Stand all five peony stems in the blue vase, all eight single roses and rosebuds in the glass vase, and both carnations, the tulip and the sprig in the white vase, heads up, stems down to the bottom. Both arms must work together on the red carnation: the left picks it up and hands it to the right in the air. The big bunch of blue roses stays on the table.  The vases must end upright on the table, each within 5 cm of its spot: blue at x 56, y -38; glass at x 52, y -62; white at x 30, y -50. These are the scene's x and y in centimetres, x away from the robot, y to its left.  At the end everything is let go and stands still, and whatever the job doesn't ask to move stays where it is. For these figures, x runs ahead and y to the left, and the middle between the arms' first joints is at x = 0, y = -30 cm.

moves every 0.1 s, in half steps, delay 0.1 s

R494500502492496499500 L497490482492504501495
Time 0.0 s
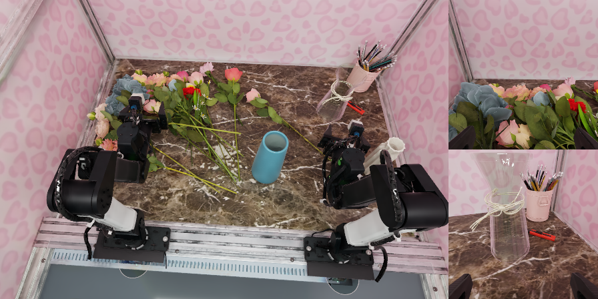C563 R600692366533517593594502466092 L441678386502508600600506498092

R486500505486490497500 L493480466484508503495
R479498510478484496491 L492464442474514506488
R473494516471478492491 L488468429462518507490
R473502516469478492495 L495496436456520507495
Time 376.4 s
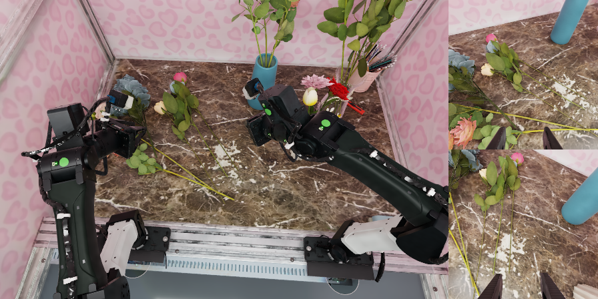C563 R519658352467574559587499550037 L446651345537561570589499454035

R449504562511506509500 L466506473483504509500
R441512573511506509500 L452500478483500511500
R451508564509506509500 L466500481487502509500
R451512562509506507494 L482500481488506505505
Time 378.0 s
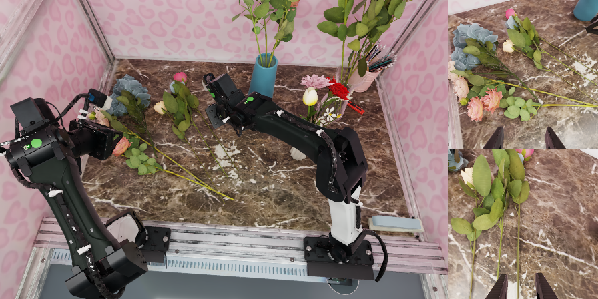C563 R494686380471579553587499549027 L432651341526573563591503459040

R460544555504504504500
R455552562504504504500
R462544553504504506500
R469544545504504506500
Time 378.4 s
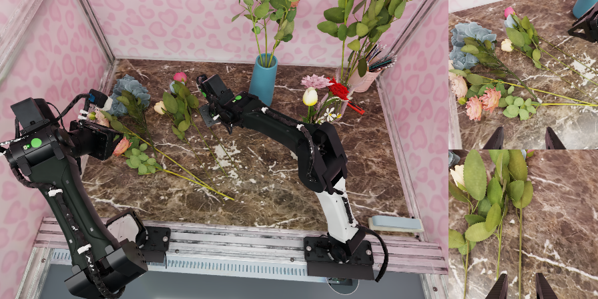C563 R489695385472581552588499548027 L433651341526573563591503459040

R475536538506504506500
R471530540509504507500
R473528540511504507500
R477524536509504507500
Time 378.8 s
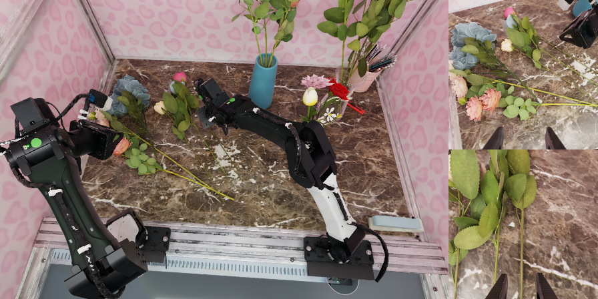C563 R486704388473582551587499548027 L433651341526573563591503459040

R480514532509504507500
R482508531511504507500
R482506531511504507500
R482510531509504507500
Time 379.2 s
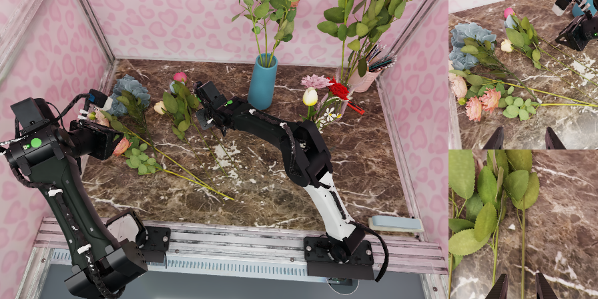C563 R485707389473582551587499548027 L433651341527573563591503458040

R484514529508504505500
R484516527508504505500
R486514527508504505500
R486508525508504505500
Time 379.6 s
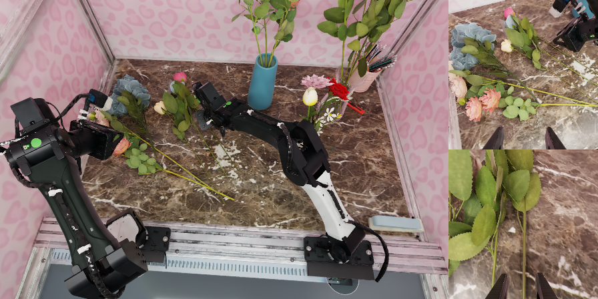C563 R484709390473582551588499548027 L433651341527573563591503458040

R488502525508504505500
R488498525508504505500
R490496525508504505500
R490498523508504505500
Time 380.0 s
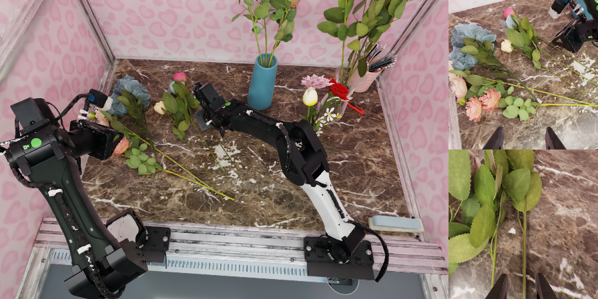C563 R484710391472581551588499548027 L433651341527573563591503458040

R492500521508504505500
R493500519506504504500
R495498514504504504500
R499496510
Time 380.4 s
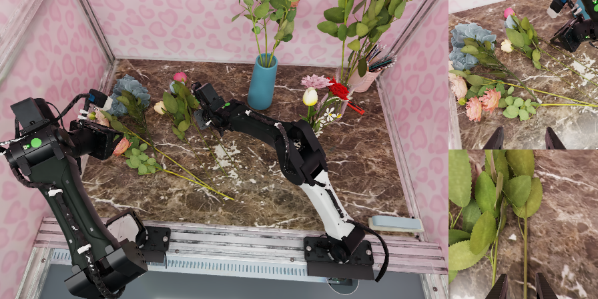C563 R482710393471580553588500548027 L433651341527573563591503458040

R502496506
hold
hold
hold
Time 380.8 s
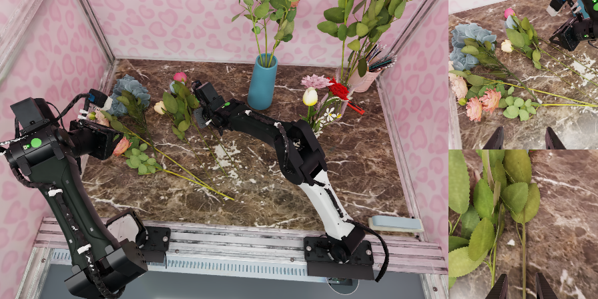C563 R482710394471579554588500547027 L433651341527573563591503458040

hold
R496508504
R493516513498498496500
R488530527496498496500
R488542531491498493500
R495542518489496493500
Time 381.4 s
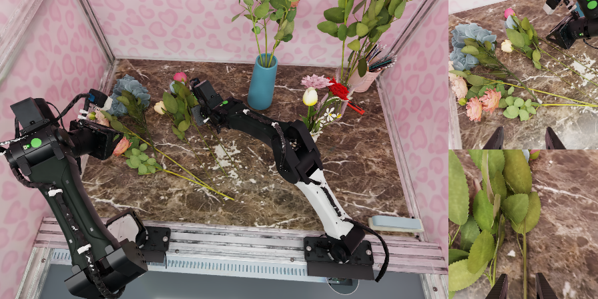C563 R479711399470578556589501546027 L433651341527573563591503458040

R499544508489494491500
R496540500489494491500
R490534503492492495500
R494530498492492495500
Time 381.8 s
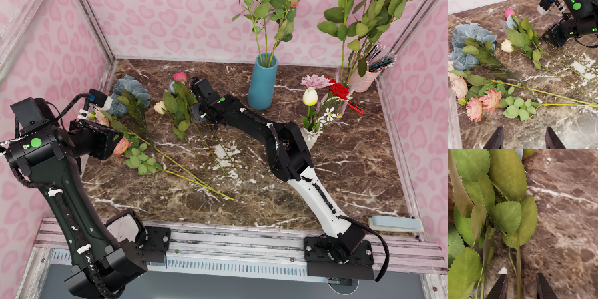C563 R479715403472579555589501545027 L433651341527573563591503458040

R498530494492492495500
R498528494494494494500
R496526496494494494500
R494528496494492494500
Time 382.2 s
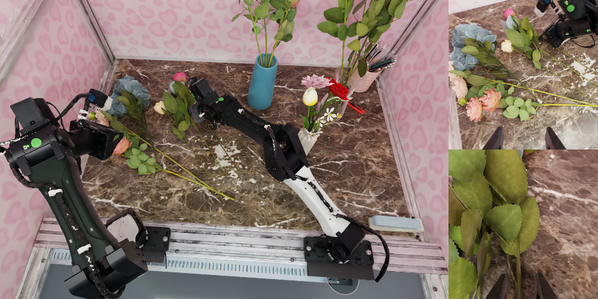C563 R478718404472580554589501545027 L433651341527573563591503458040

R496528496494492494500
R498530496494492494500
R499526492494494494500
R499520490494494494500
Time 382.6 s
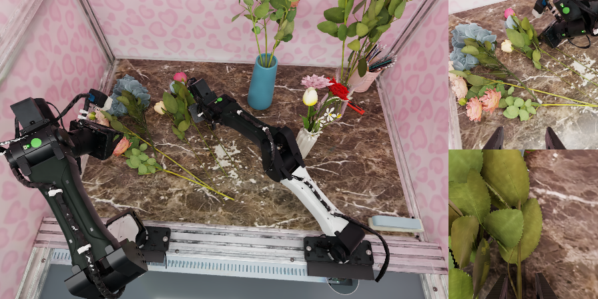C563 R477720405472580554589501545027 L433651341527573563591503458040

R501516488494494494500
R499510488496494496500
R499512488496494496500
R501514488496494496500
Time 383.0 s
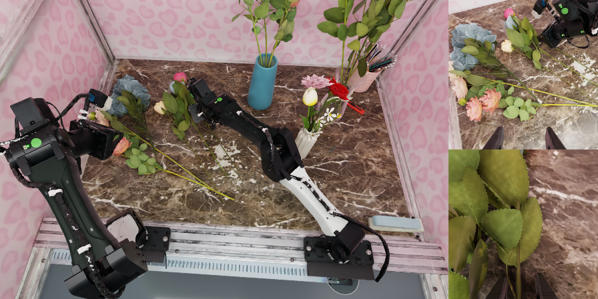C563 R477720406473580553589500545027 L433651341527573563591503458040

R501514488496494496500
R501512490496494496500
R501508490496496496500
R503508490496498496500
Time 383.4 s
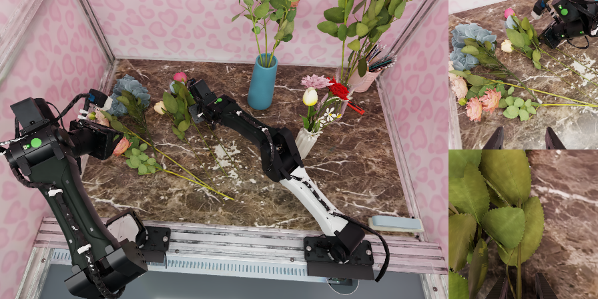C563 R477721405473580553589500546027 L433651341527573563591503458040

R503508492
R503508492496498498473
R503508492496498498473
R503508492496498498491
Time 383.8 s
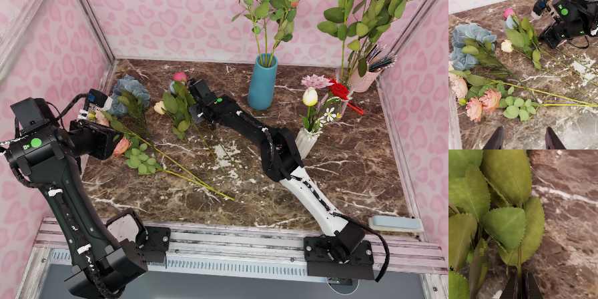C563 R477721405472580553588500547002 L433651341527573563591503458040

R503508492
R506508494
R504506494
R514504499
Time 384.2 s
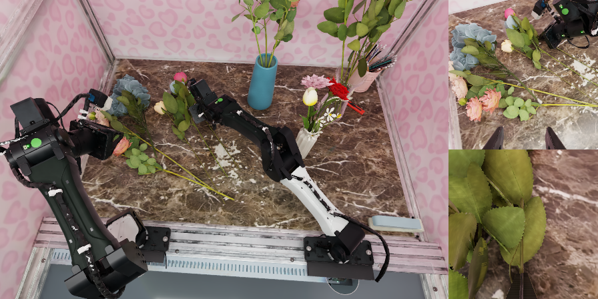C563 R477721405472580553588500547002 L433651341527573563591503458040

R526502504
R537486505500502500499
R545470511504504502499
R539444513512506505499
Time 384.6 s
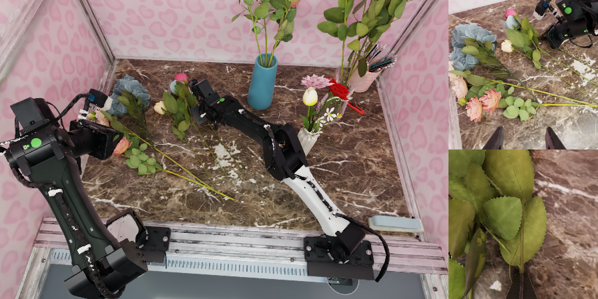C563 R480721403471581550587501549002 L433651341527573563591503458040

R525418516523510510499
R510386519531512518499
R496354528542516523499
R487356541542514523499
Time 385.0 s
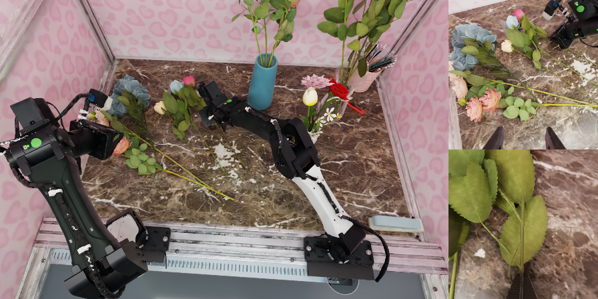C563 R487720400474583549588499548002 L433651341527573563591503458040

R478364550542514525499
R472338550549516530499
R475358544544514527499
R475328542550518530499
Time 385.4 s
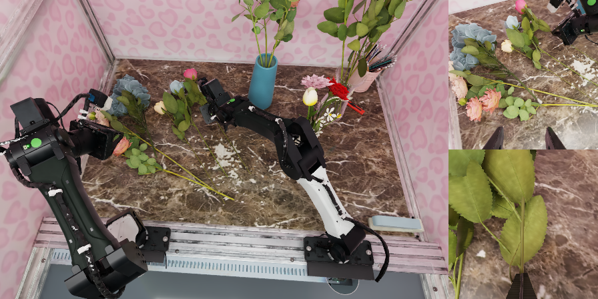C563 R488713401474578557589497545002 L433651341527573563591503458040

R473338544546516528499
R475354542540514527499
R477334542547518530499
R481350540542516529499
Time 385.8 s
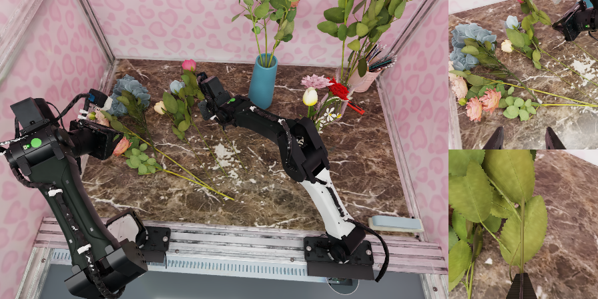C563 R487706402473573563590496543002 L433651341527573563591503458040

R481356538540514529499
R479328536547516532499
R483344533543516531499
R484358531538514527499
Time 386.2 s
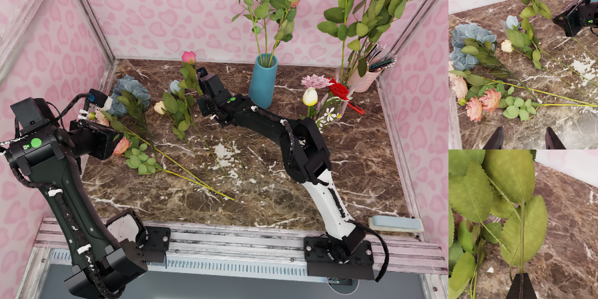C563 R486699404473567569591495540002 L433651341527573563591503458040

R484342529543516531499
R486356529538516529499
R486330529547518532499
R486340527543516531499
